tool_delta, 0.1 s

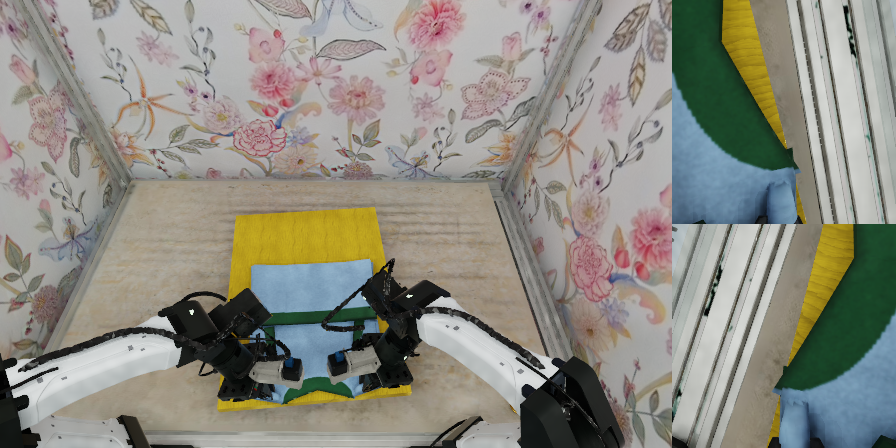R 61 779 255, -39 88 -27, -33 14 94, 12. L -124 779 239, 43 88 -20, -16 -14 -98, 9. Camera 877, 0 77 64, 100 0 0

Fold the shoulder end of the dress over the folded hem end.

R500500500500500500496 L500501498500499500497
